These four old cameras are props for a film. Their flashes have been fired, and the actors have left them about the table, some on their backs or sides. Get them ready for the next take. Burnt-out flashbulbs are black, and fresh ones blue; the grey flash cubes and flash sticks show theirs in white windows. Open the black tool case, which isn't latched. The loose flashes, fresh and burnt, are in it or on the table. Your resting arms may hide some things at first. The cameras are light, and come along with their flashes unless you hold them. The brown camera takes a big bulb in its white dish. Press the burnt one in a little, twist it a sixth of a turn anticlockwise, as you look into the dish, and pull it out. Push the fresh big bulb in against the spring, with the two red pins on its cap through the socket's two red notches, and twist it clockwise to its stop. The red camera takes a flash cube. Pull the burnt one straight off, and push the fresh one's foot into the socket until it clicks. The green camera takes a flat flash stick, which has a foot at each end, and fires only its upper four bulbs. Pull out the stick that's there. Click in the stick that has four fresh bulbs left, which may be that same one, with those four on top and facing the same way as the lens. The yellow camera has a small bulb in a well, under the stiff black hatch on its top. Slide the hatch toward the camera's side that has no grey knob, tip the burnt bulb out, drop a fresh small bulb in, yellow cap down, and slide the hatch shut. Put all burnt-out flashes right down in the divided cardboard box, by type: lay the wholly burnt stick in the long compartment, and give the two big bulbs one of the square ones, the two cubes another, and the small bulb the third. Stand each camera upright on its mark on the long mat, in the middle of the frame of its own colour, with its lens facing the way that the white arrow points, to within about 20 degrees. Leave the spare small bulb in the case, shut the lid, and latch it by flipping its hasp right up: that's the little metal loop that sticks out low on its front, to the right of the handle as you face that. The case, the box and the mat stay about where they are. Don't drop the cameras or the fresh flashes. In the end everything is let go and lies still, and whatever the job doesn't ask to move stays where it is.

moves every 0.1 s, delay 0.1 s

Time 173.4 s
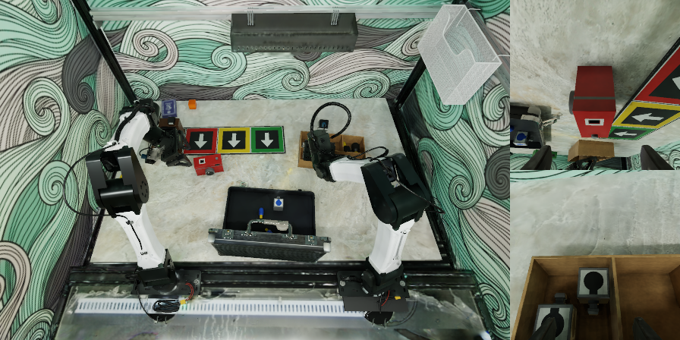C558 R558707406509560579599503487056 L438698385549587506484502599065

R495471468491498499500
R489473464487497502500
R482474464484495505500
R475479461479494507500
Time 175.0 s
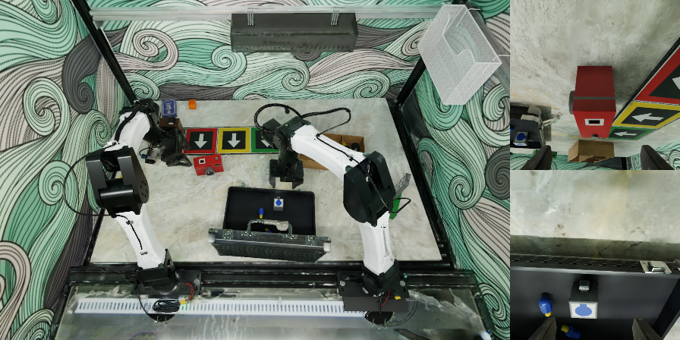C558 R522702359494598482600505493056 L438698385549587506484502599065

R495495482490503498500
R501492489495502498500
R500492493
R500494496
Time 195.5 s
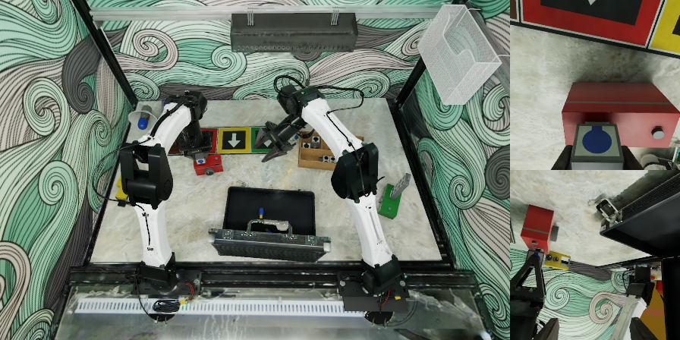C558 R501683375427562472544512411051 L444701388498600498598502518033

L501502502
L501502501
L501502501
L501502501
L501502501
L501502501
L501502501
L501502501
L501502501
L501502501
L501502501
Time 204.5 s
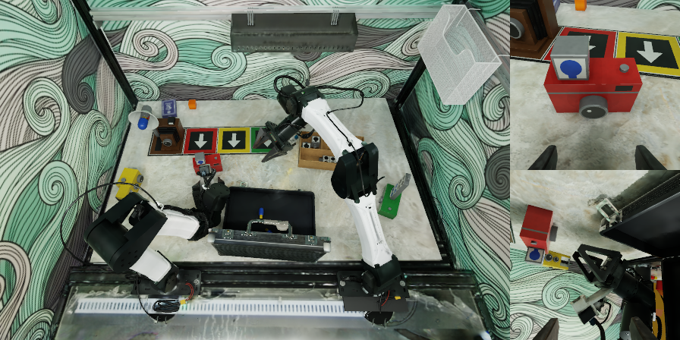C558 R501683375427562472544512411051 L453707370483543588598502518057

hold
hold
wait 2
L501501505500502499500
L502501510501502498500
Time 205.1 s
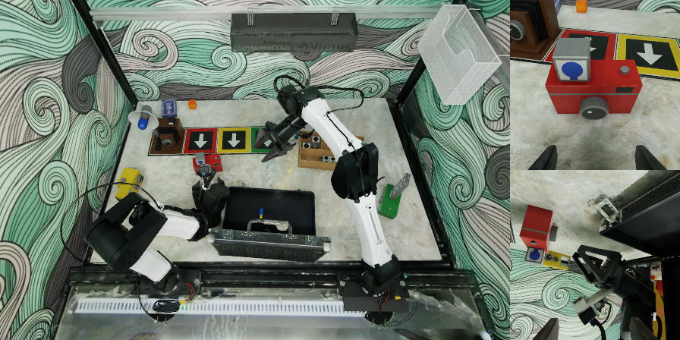C558 R501683375427562472544512411051 L453707370482542589598501519057

L501504515
L499508519
L499507522
L501505525501502498500
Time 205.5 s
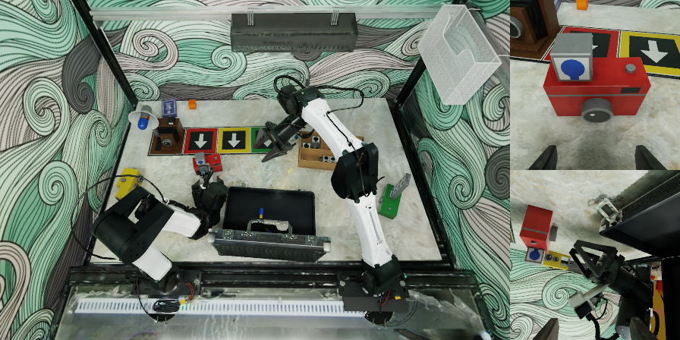C558 R501683375427562472544512411051 L452709372482543589598502519057

L503502527502502498500
L503503527502502498500
L502503523501502498500
L502503520501502498500
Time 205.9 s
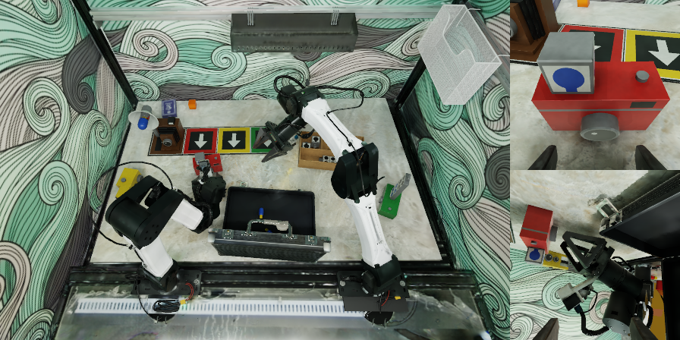C558 R501683375427562472544512411051 L450713378481544588598504520057

L502501516501502498500
L502501514501502498500
L503500511501502498500
L503499509501502497500
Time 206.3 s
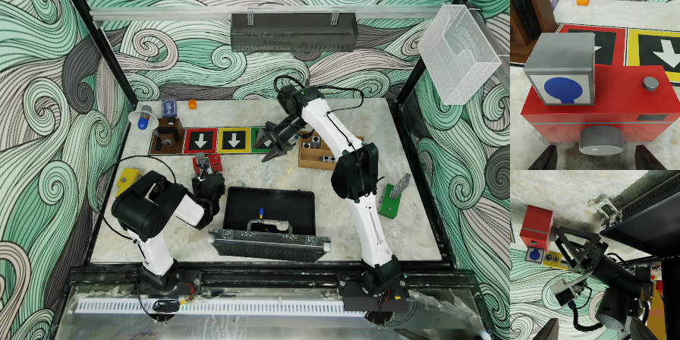C558 R501683375427562472544512411051 L450714381481544588598504520057

L504498508501502497500
L503498508
L503498507
L503498507
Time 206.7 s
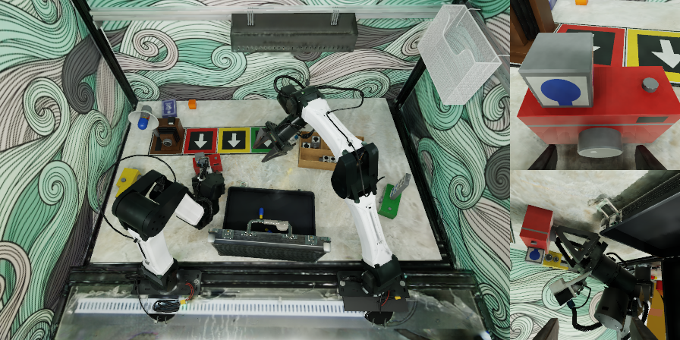C558 R501683375427562472544512411051 L450714381482544588598503519057

L503498506
L502500504
hold
hold
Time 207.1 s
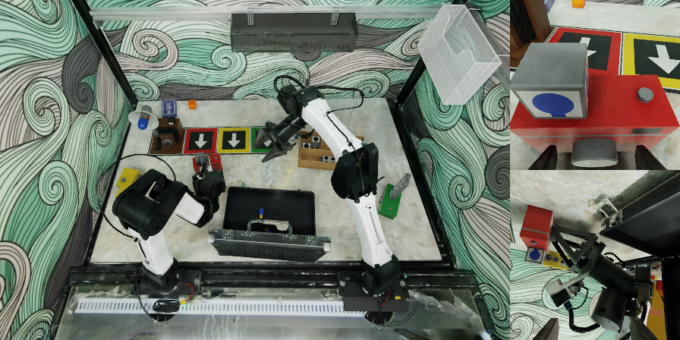C558 R501683375427562472544512411051 L450714383483544588598501518057

hold
hold
hold
L500499500500500501460
L500499500500500501460
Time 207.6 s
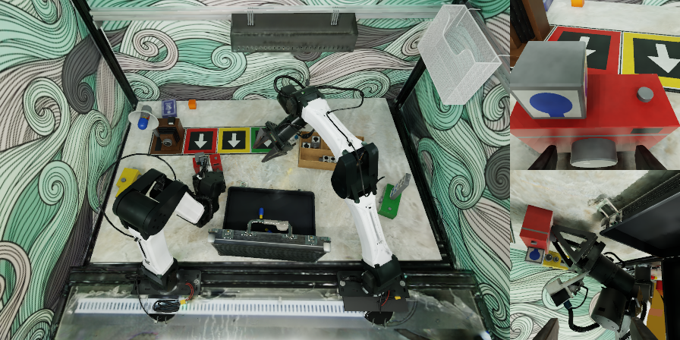C558 R501683375427562472544512411051 L451714383484544588598501518057

L499500500500500500479
L500500500500500500484
L500500500500500500484
L500500500500500500484
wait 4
L500500499
L500501499499500501490
L499501498
L499500498498500501490
L498497497
L498494497497500502490
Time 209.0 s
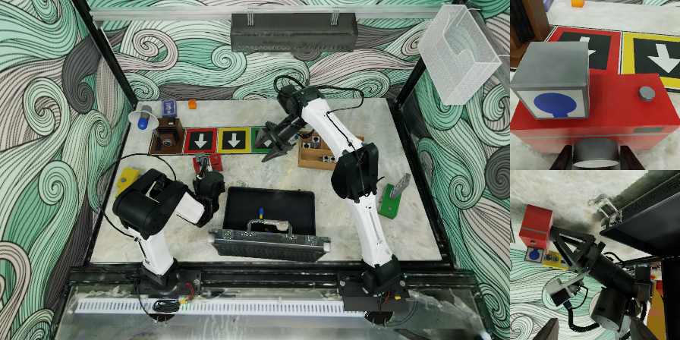C558 R501683375427562472544512411051 L450714383483544588598502518034

L498491496496500502490
L497488496496499502490
L499480497497500501490
L501472499499501501490
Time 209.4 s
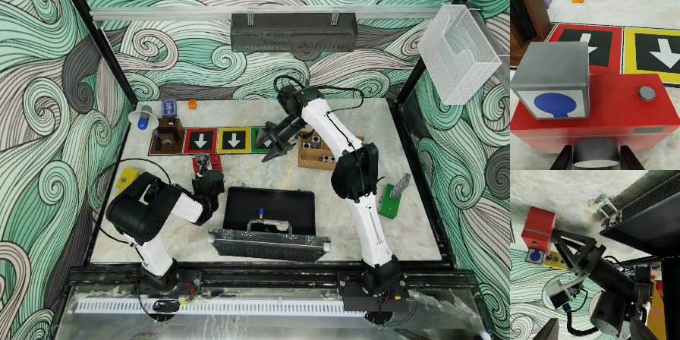C558 R501683375427562472544512411051 L450713382483548586598505517034

L505458509503503498490
L509447519507505495490
L503455534507507495490
L497466544505509496490
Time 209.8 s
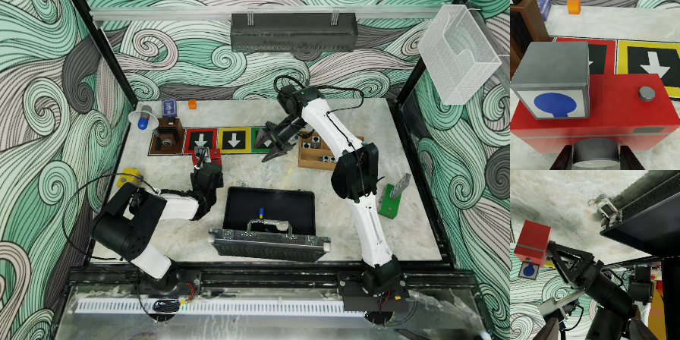C558 R501683375427562472544512411051 L451704385486548587599504514034

L486483557503510498490
L482494567502512499490
L481497569503512500490
L482491568507511499490
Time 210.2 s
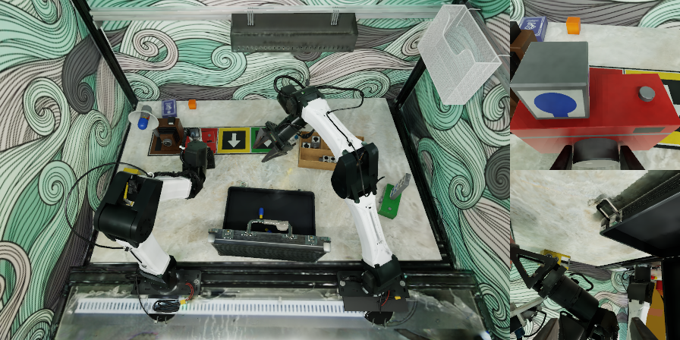C558 R501683375427562472544512411051 L443702402491549586600502510034

L493486552510510499490
L500486537511508499490
L506493520509506499490
L507498513507504499490
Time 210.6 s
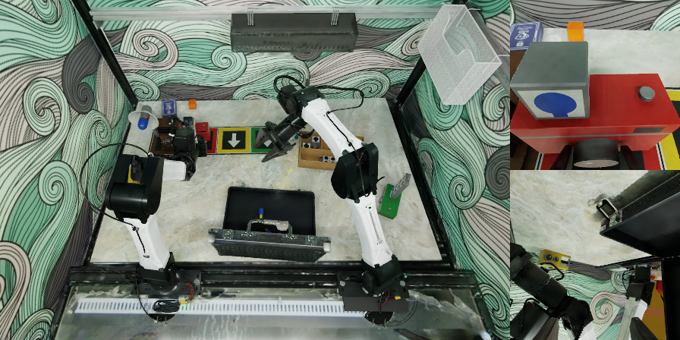C558 R501683375427562472544512411051 L437707416495550586600502504034

L507492511508503499490
L505484511509502499490
L505478511510502498490
L504477511510501498490
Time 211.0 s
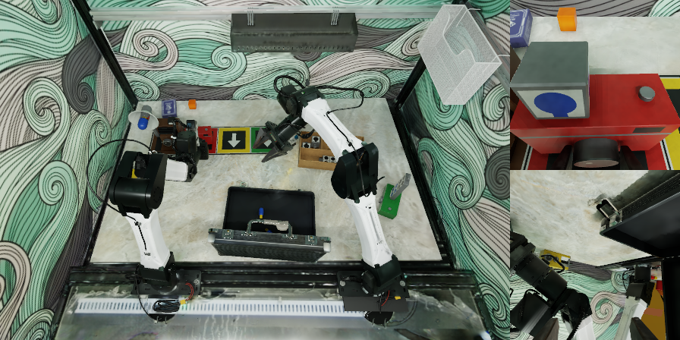C558 R501683375427562472544512411051 L438711416497552585600503502034

L504478511510501498490
L503479510509501499490
L503480509508501499490
L502484507506500499490
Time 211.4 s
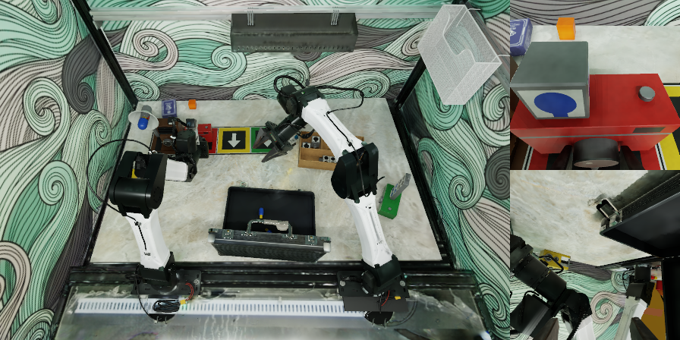C558 R501683375427562472544512411051 L438709417498548587600502501034

L502488505504500499490
L502490504503500499490
L501492503
L501494501
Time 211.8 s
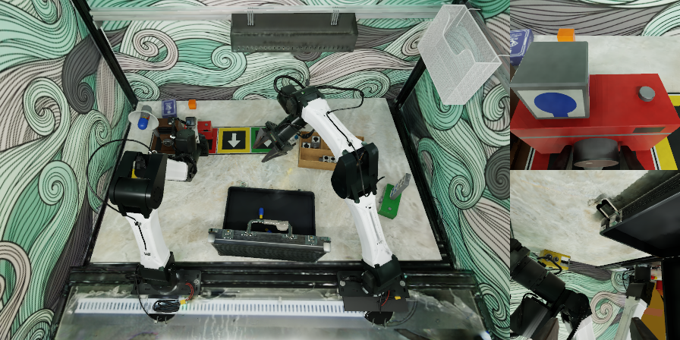C558 R501683375427562472544512411051 L439707418498545589600502501034

L500496500
L500497500
L500497500
L500497500
L500497500
L500498500
hold
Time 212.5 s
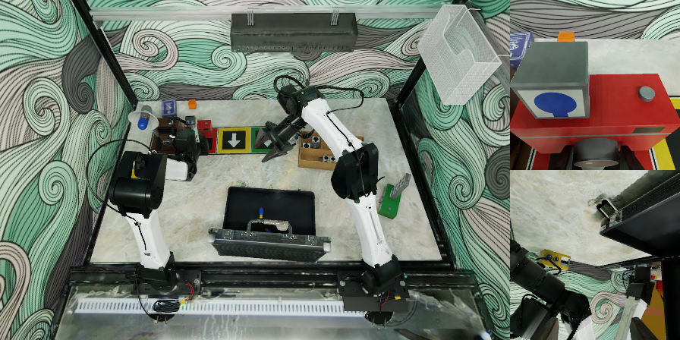C558 R501683375427562472544512411051 L439706419499545590600501501034

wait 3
L500503500501501500490
L499507501502502500490
L499514500
L497524498500501501490
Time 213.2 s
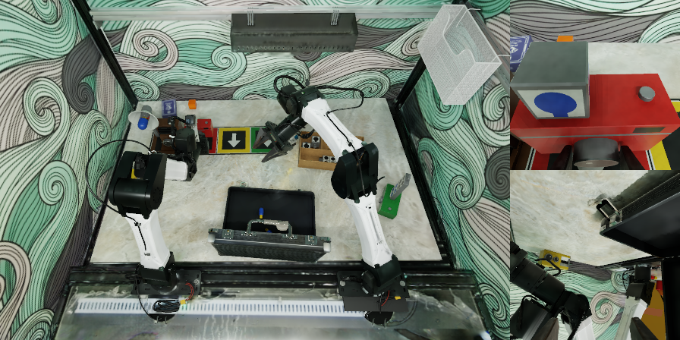C558 R501683375427562472544512411051 L439705419500543591600500500034

L496532496
L495538493495500502490
L496537491494500502490
L496533491494500502490
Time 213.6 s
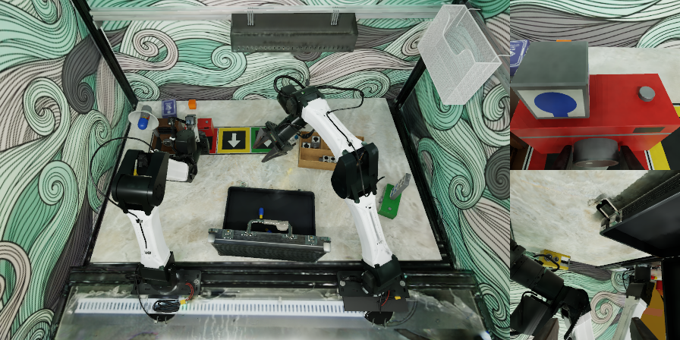C558 R501683375427562472544512411051 L439706420501540592600499500034

L496528492495500502490
L496526492495500502490
L496526492495500502490
L496526492495500502490
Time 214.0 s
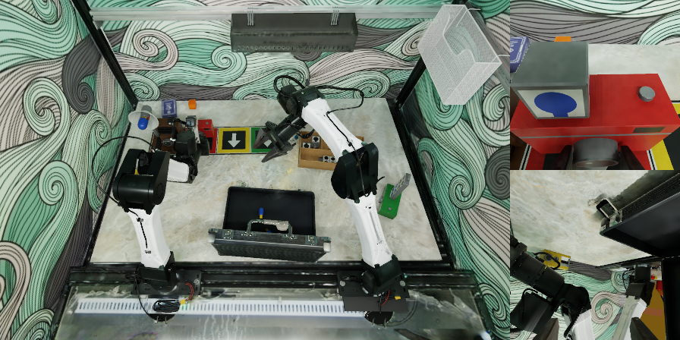C558 R501683375427562472544512411051 L439708420501540592600499500034

L496527492495500502490
L496527492495500502490
L497524492495501502490
L498514494496501502490
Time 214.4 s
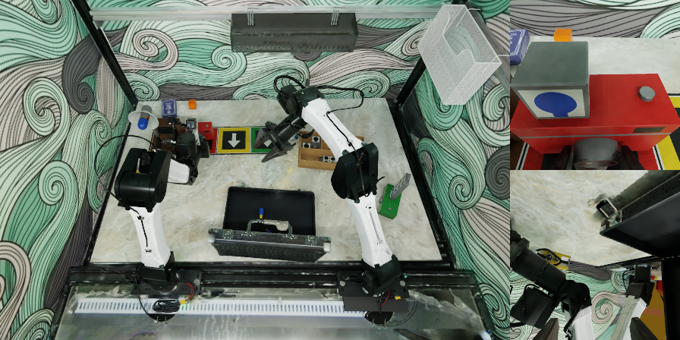C558 R501683375427562472544512411051 L439712419500543591600500500034

L499503499
L500502499
L500502499
L501502499
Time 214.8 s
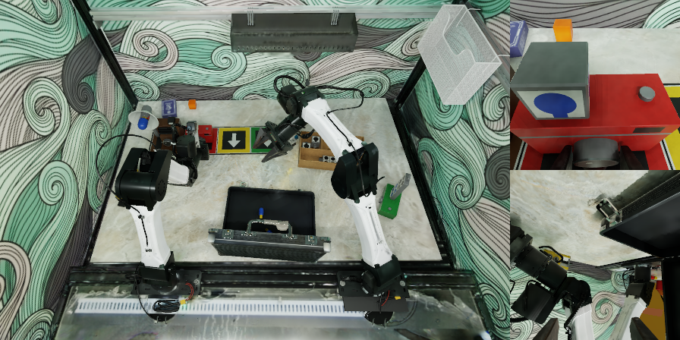C558 R501683375427562472544512411051 L438713419500543590600501499034

L501502499
L500502499
L500502499
L500502499
L500502499
L501502499
L500502499
L500502499
L500502499
L500502499
L500502499
L500502499
L500502499
L500502499499500500540
L500502499499500500540
L500501499500500500538
L500500500500500500512
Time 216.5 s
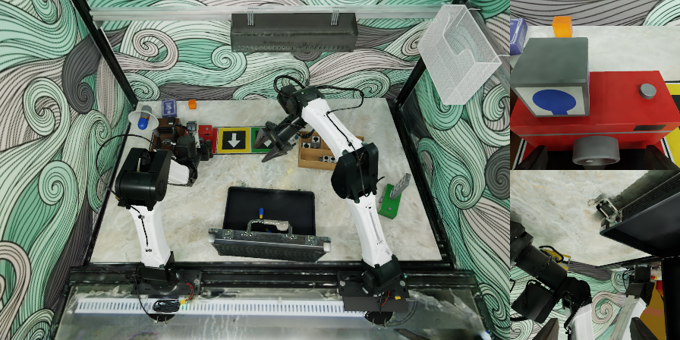C558 R501683375427562472544512411051 L438714418500544590600502499075

L500499500501500500506
hold
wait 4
L500498498
L500498495
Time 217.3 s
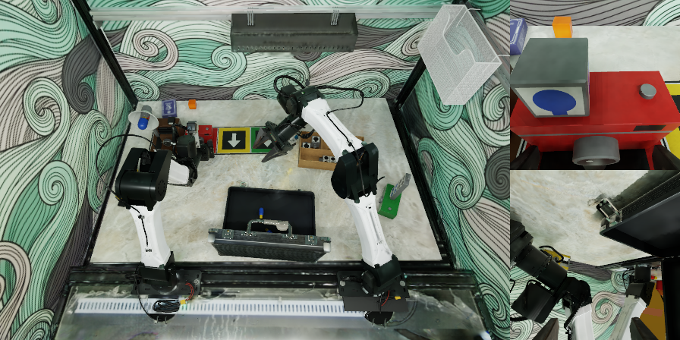C558 R501683375427562472544512411051 L438714418500544590600501499084

L500497490
L500493487
L500492482497500500500
L500491478495500501500
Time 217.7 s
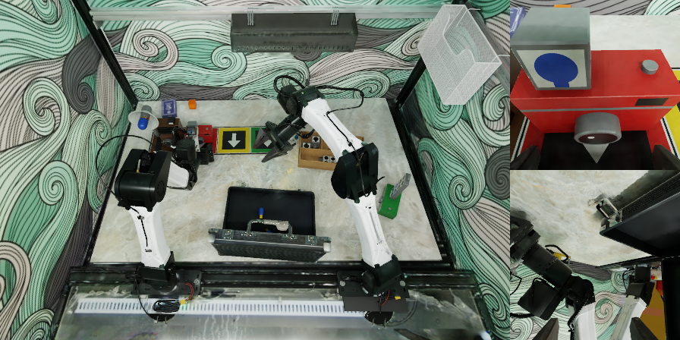C558 R501683375427562472544512411051 L438716415500546589600502499084

L498485475491501502500
L495483471487501503500
L487484470482500505500
L480489468478500506500
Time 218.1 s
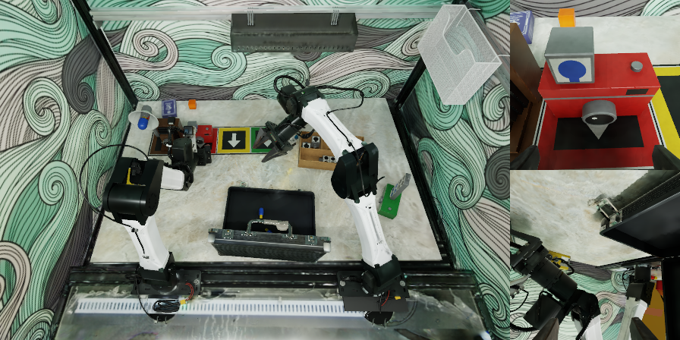C558 R501683375427562472544512411051 L437708409500550586600503498084

L473498464473499507500
L470500463470500508500
L471498459469501509500
L472495455469502509500
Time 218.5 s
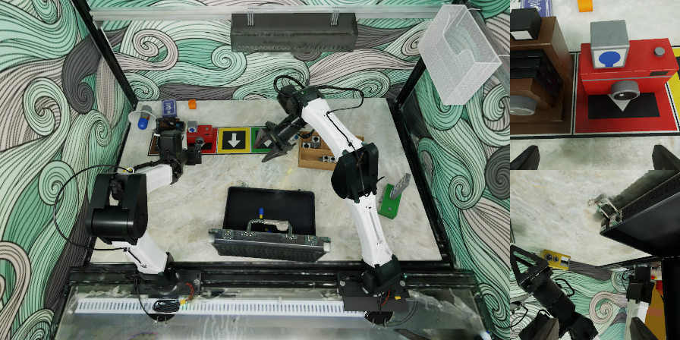C558 R501683375427562472544512411051 L428703401494566575600510499084

L471493452468503509500
L469491450466503509500
L467489452465504508500
L466489452464504506500
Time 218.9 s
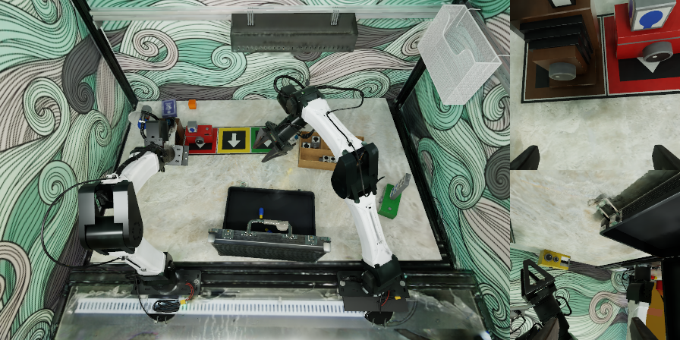C558 R501683375427562472544512411051 L418698393488581557598518495084

L465492451462503503500
L465498450459502499500
L464502448456501496500
L464500447456500493500
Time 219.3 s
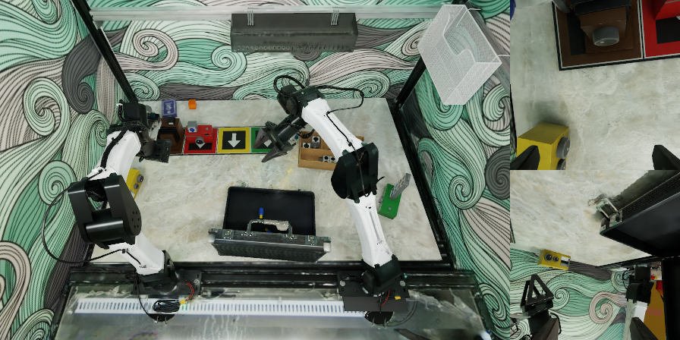C558 R501683375427562472544512411051 L405691386485593533597520490084

L462501453459501493500
L461502458461502493500
L465508467467503494500
L470512474472504496500
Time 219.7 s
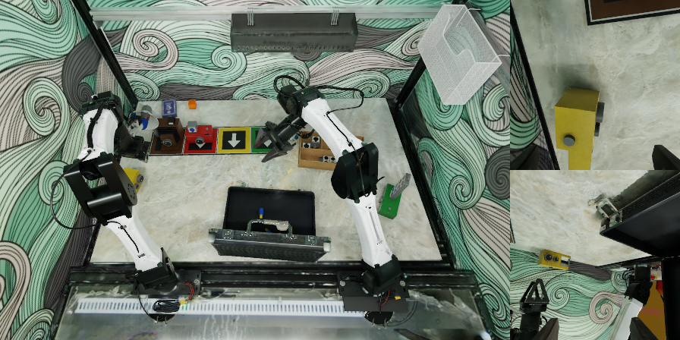C558 R501683375427562472544512411051 L388691382488599504598512487084

L485509475478504497500
L496504477484504497500
L503499478488503498500
L504497481490502498500
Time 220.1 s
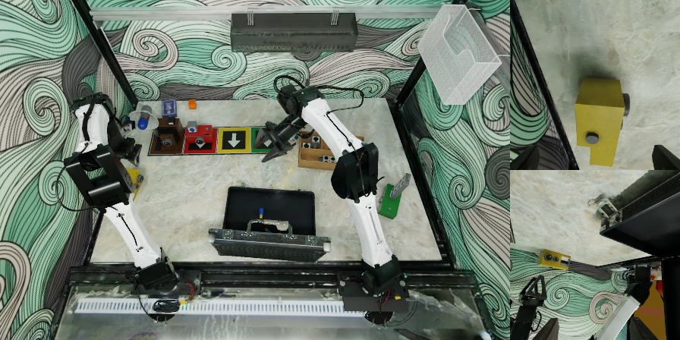C558 R501683375427562472544512411051 L382695380490599491598508483084

L503498484491501499500
L503498485492500499500
L502499487493500499500
L503501490494500499500
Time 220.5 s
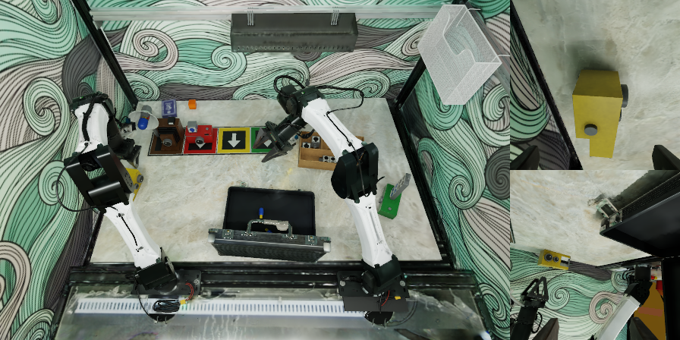C558 R501683375427562472544512411051 L382694378490599487598508482084

L502501493496500499500
L501501497
hold
hold
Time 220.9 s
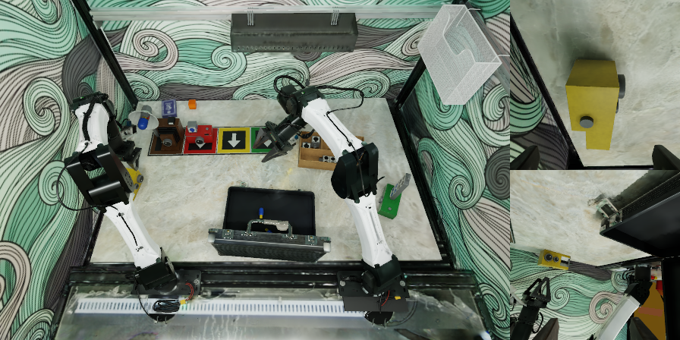C558 R501683375427562472544512411051 L383694376491598483598506481084

hold
hold
L497507500498500499500
L495514498496501498500
L492524495494501497500
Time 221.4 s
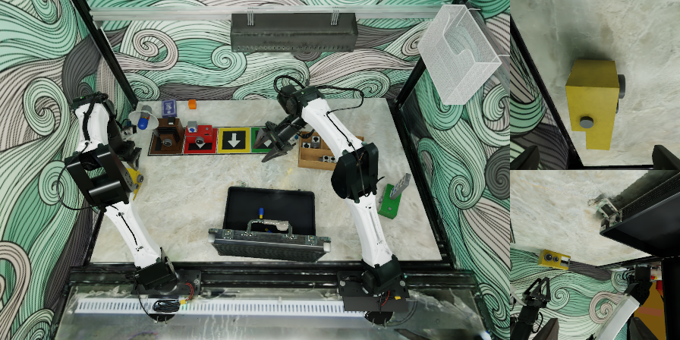C558 R501683375427562472544512411051 L382695376491598482598505481084

L490531492494501496500
L492529491495501497500
L496527491497501498500
L499522494
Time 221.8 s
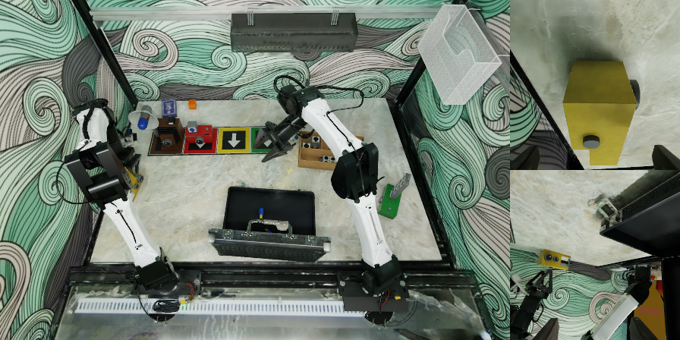C558 R501683375427562472544512411051 L380702374494597476598501481084

L500518496
L499512497501500500500
L498507498
L497503499
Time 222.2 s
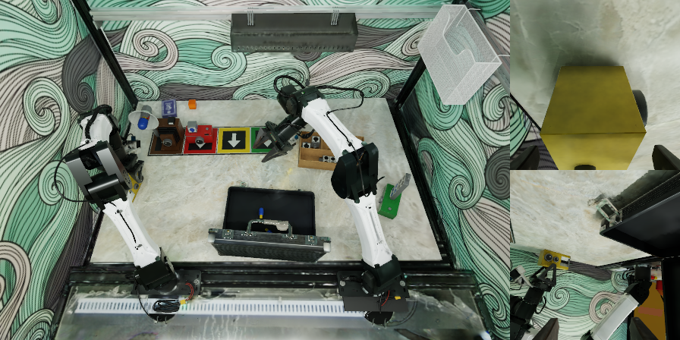C558 R501683375427562472544512411051 L381709371496596473598499480084

L498501499
hold
L500500498
L500500498
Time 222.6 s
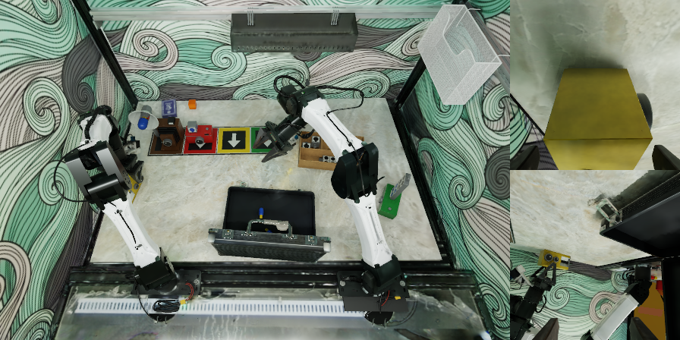C558 R501683375427562472544512411051 L380710371496596473598499480084

L499498498
L499496500
L499495501
L500495501
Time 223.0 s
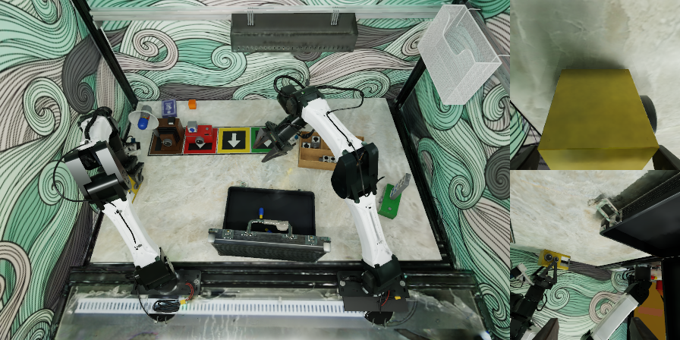C558 R501683375427562472544512411051 L380711371496596473598499480084

L500495501
L500497500
hold
hold
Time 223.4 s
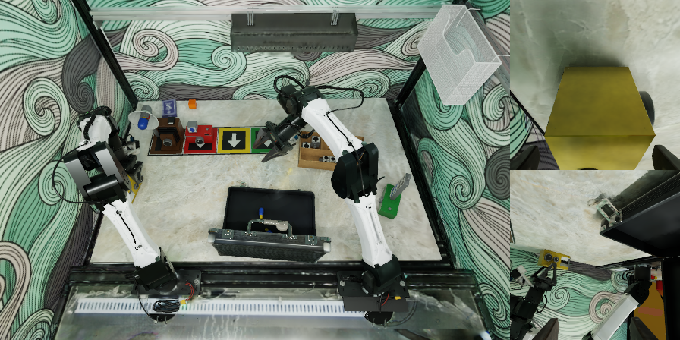C558 R501683375427562472544512411051 L380710371495597474598500480084

hold
hold
R500500500500500500507 L501500500499500500460
R500500500500500500507 L501500500499500500460
L501500500499500500471
